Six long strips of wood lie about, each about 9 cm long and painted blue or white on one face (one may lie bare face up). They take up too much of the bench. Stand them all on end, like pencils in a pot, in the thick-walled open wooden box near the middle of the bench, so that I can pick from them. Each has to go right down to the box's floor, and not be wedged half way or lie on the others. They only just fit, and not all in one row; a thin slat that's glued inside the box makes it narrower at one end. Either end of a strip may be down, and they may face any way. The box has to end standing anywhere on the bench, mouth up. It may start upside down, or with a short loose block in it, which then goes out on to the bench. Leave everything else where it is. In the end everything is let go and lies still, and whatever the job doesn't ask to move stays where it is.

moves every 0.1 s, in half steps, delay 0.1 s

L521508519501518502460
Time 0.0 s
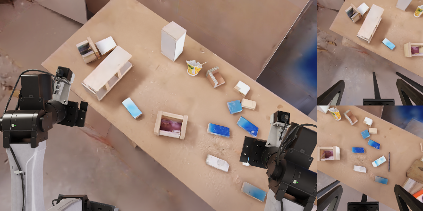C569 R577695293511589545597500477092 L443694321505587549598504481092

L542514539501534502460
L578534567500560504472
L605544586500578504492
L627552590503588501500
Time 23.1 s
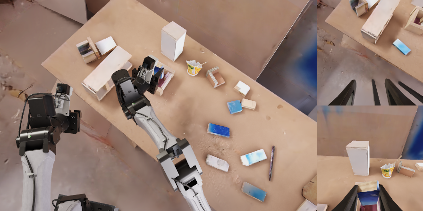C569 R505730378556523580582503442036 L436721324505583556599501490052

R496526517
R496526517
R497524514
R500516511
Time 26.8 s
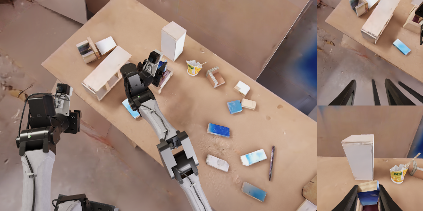C569 R509741390555523580582505443036 L436721324505583556599501490052

R492546492490496496490
R492542492491496495490
R495536493492498497490
R495536493492498497490
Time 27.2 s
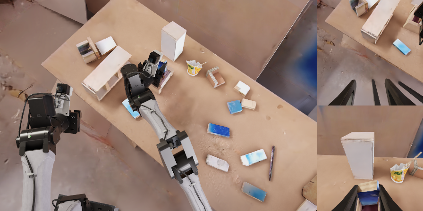C569 R509742390555523580582504443036 L436721324505583556599501490052

R495536493492498497490
R495534493492498497490
R495532493492498497490
R498530494494498496490
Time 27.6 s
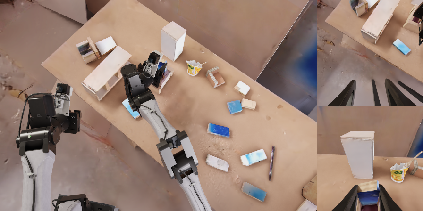C569 R509743390555524580582503443036 L436721324505583556599501490052

R500524494495498498490
R498516496
R497504499
hold
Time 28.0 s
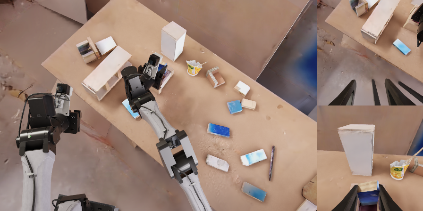C569 R509746390555525580582501443036 L436721324505583556599501490052

hold
R497502499500500500521
R499502498500500500521
R497502499500500500515
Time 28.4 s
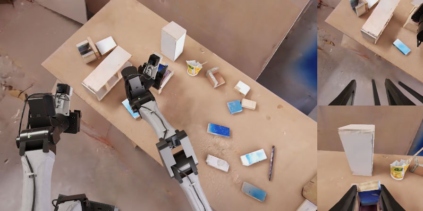C569 R509746390555525580582501443055 L436721324505583556599501490052

R497500499
R488484481
R476470464500502500500
R491446467494500507500
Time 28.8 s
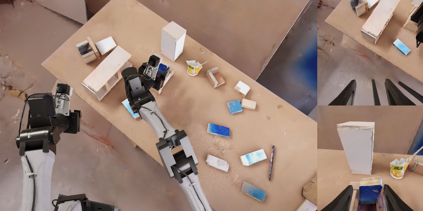C569 R509751388555527579583497444056 L436721324505583556599501490052

R505400481495500515500
R545366494489500524500
R578340506488500533500
R610322499488506544500
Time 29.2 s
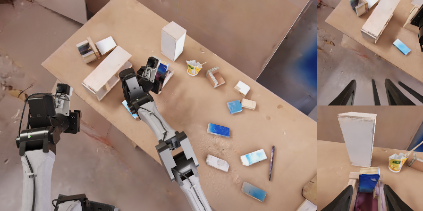C569 R509745386551537578584497446056 L436721324505583556599501490052

R633322481489512550500
R640356450481516558500
R635394428473516565500
R629440414467518570500
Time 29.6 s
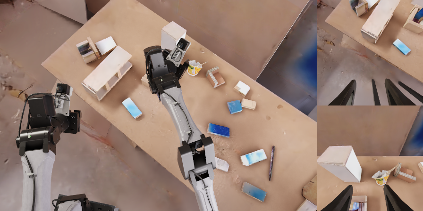C569 R532726386545555570578514439056 L436721324505583556599501490052

R627468405464520574500
R616484384462528579500
R602484366463536583500
R577474346465548588500
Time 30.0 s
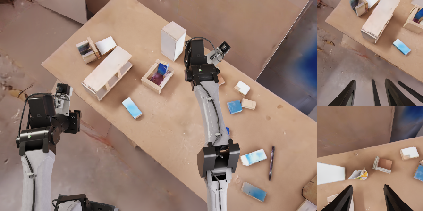C569 R555731374531581549560524424056 L436721324505583556599501490052

R556468333466556590500
R540490338465560588500
R533516350465560586500
R527550372466556579500
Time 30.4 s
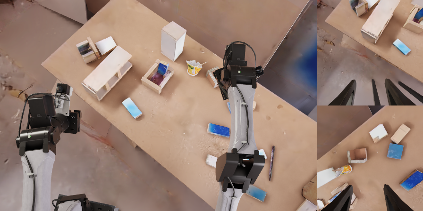C569 R568733353506595529523527407056 L436721324505583556599501490052

R522570393470552573500
R506572400473552565500
R496564408478552561500
R489536416483544546500
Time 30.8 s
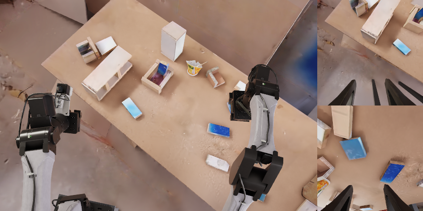C569 R574755334479597508490505401056 L436721324505583556599501490052

R489512427487534531500
R491480458497522519500
R492460482504514509500
R495450498507508506500
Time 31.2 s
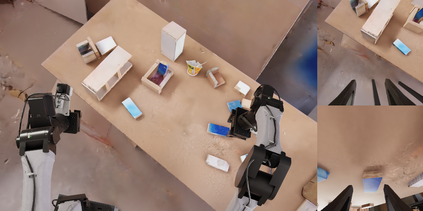C569 R573763325468595503478496403056 L436721324505583556599501490052

R496450495506506504500
R496454491503506503500
R496454491503506503500
R496460491502506504500
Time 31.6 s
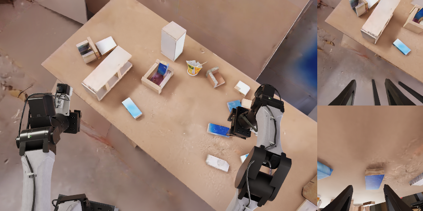C569 R573760326468594507477499403056 L436721324505583556599501490052

R496474486
R496492486494502502500
R495500489494500502500
R498500494
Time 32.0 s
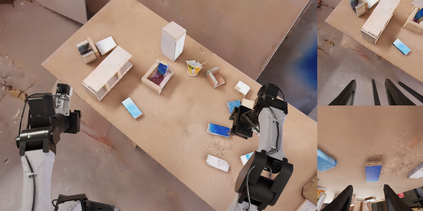C569 R572756325466594507475498403056 L436721324505583556599501490052

hold
hold
hold
R502502504
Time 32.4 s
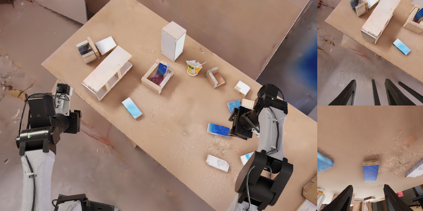C569 R572756324466594506475497403056 L436721324505583556599501490052

R502502504
R502500504
R502502504
R502502504
R502500504
R502518499
R500536494500502500500
R501552491
R501562491
R504560498
R504562505
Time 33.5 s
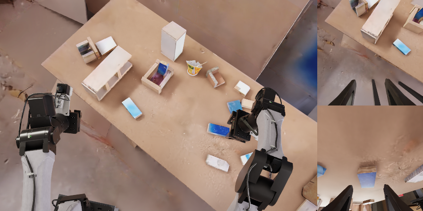C569 R572762322466594506475496403056 L436721324505583556599501490052

R503552503
R503542501
R502536499
R500536496
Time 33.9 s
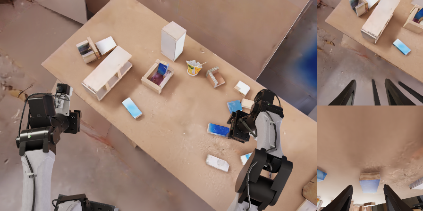C569 R572764324467594508475500403056 L436721324505583556599501490052

R500536494
R499532492
R500518496
R500506500
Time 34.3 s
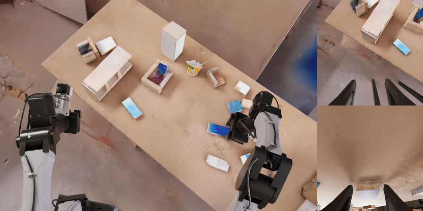C569 R572768322466594506474497403056 L436721324505583556599501490052

hold
hold
hold
hold
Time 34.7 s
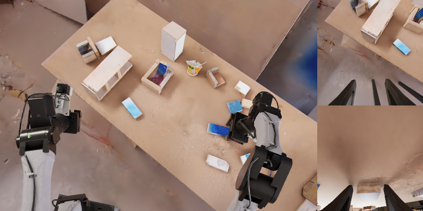C569 R572768323466594507474498403056 L436721324505583556599501490052

R499500498500500500469
R499500498500500500469
R499500498500500500484
R499498498500500500490
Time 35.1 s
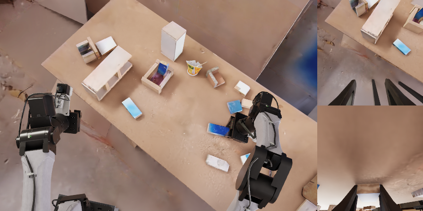C569 R572769323466594507474498403036 L436721324505583556599501490052

R496470491496500502490
R492440482492500501490
R493418505497482482490
R499398535503464462490
R493400587519440431490
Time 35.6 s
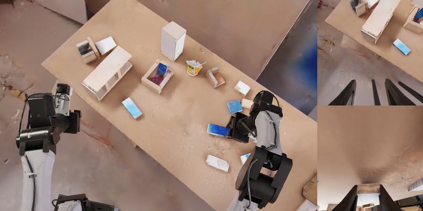C569 R572763325469595505477497403036 L436721324505583556599501490052

R481414614525422414490
R459424619525420405490
R453430620522424402490
R443424613524432403490
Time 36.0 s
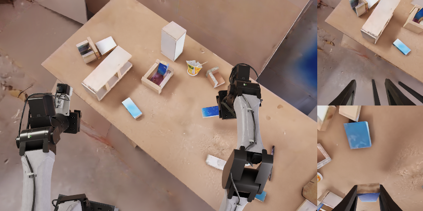C569 R561749345503599516520515403036 L436721324505583556599501490052

R436410611530438405490
R423394595534448410490
R412380589538454415490
R396382578544462419490
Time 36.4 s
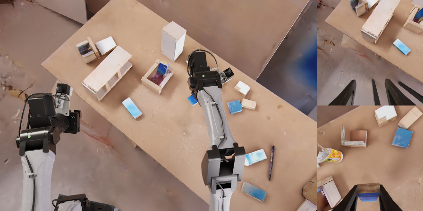C569 R544738359530589535556513418036 L436721324505583556599501490052

R383386573552468422490
R368410562555474425490
R356424560561476429490
R353444542564484436490
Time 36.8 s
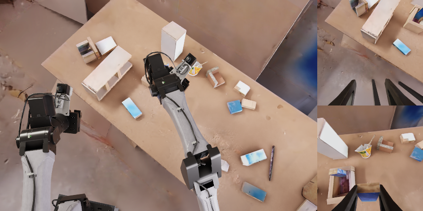C569 R519729367544567560576507436036 L436721324505583556599501490052

R355460522563490443490
R386486498549494456490
R411500483534498466490
R459488489526504478490
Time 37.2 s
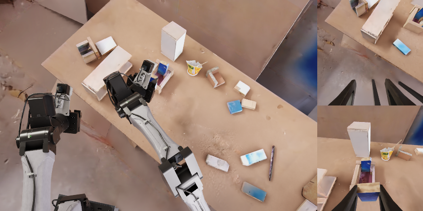C569 R496733365547545576585498448036 L436721324505583556599501490052

R487470501523508488490
R505464507520510492490
R507464506517510493490
R506466504515510494490
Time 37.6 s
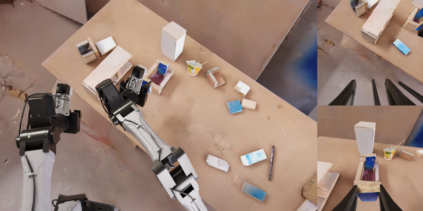C569 R494733365548541578585498448036 L436721324505583556599501490052

R506468504515508494490
R504470505514506496490
R502476504510506498490
R500484500506504498490
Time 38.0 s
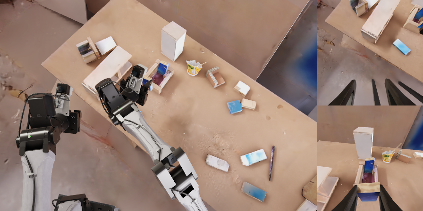C569 R495730366551536578584499446036 L436721324505583556599501490052

R497490499
R497496499
R495500498
R495502498
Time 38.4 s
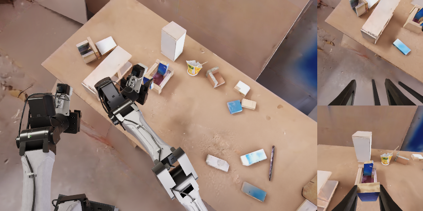C569 R495729366553534578583499444036 L436721324505583556599501490052

R495502498
R497506497
R499506498
R502506499
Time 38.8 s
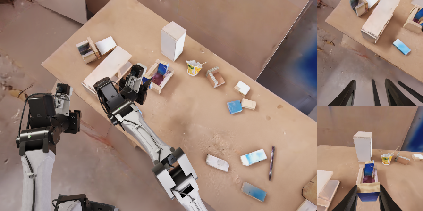C569 R494728366552534578583500445036 L436721324505583556599501490052

R502504499
R502504499
hold
hold
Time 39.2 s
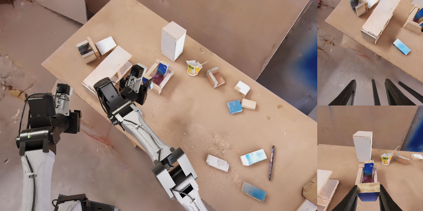C569 R495729366552534578583499445036 L436721324505583556599501490052

hold
R510504518
R519506535501500502490
R532506560
R542504580
R546502585507500506490
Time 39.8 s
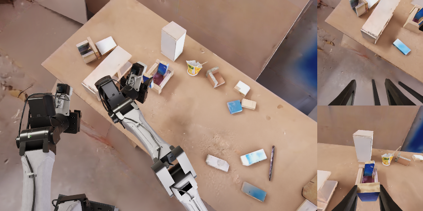C569 R498731373554535577583497444036 L436721324505583556599501490052

R544502579507498506490
R526510556508498508490
R511516541510498509490
R500510526510496509490
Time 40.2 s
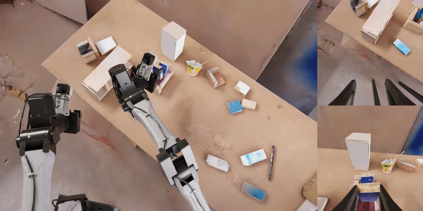C569 R505734380555534576581498442036 L436721324505583556599501490052

R497502519508496508490
R500498515507496506490
R501502513504496505490
R501502513504496505490
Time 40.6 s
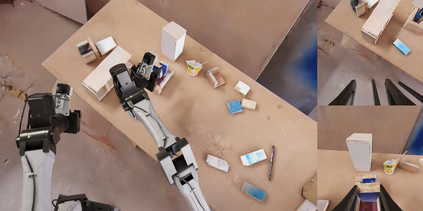C569 R504733381555533577582500442036 L436721324505583556599501490052

R502506510502498506490
R500504506
R502502504
R502502504
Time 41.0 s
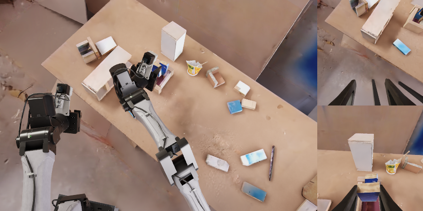C569 R503734381553533578583502444036 L436721324504583556599501490052

R503502503
R505502502
R503502501
hold
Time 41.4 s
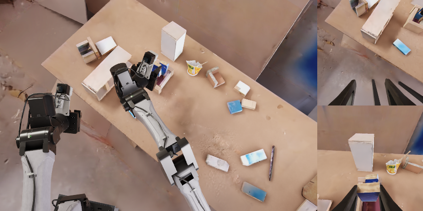C569 R503734382553533578582503443036 L436721324504583556599501490052

hold
hold
hold
R500496500
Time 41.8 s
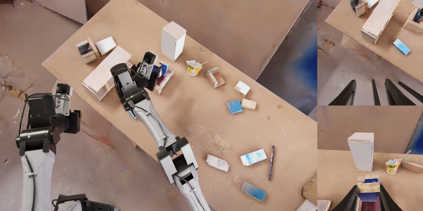C569 R503735382553533578582502443036 L436721324504583556599501490052

R500508500499500498490
R498522501497500497490
R500534500494500496490
R498542501494500496490
R500526500
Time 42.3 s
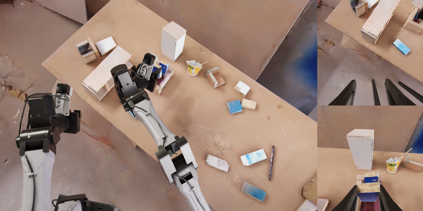C569 R503739382553535577582500443036 L436721324504583556599501490052

R500510500
R500512500503500501490
R500526500505500502490
R499526498
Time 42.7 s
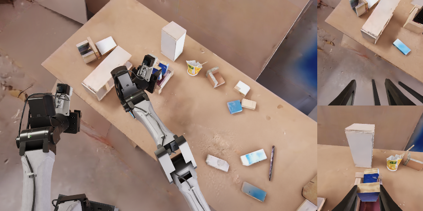C569 R503743382553535577582500443036 L436721324504583556599501490052

R499520498
R490502506
R481498512
R483498511
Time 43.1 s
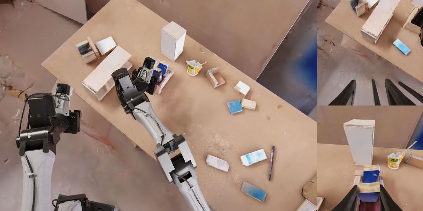C569 R503744383553534578582501443036 L436721324504583556599501490052

R493498503
R507496506
R516496517
R522494526
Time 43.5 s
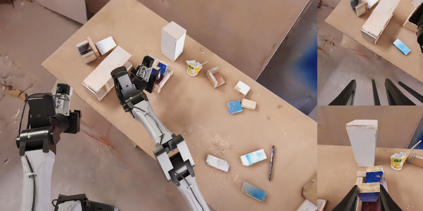C569 R502744385553533578582502443036 L436721324504583556599501490052

R527496532
R522504521
R510512509494496496490
R499520498494496496490
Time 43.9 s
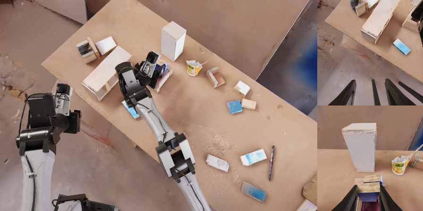C569 R506744389554533578581504442036 L436721324504583556599501490052

R496524495494496496490
R497520497496496495490
R497514497497496497490
R497508499
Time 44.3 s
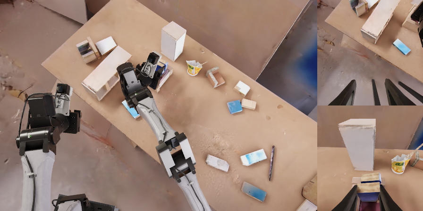C569 R506747389554534577581503442036 L436721324504583556599501490052

R496504500
R496500500
R495500498
hold
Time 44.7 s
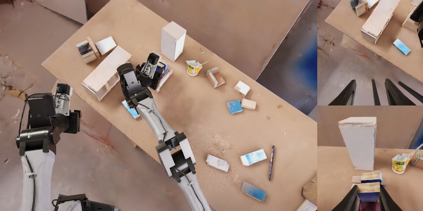C569 R506747389553534578582503443036 L436721324504583556599501490052

hold
hold
hold
R498500496
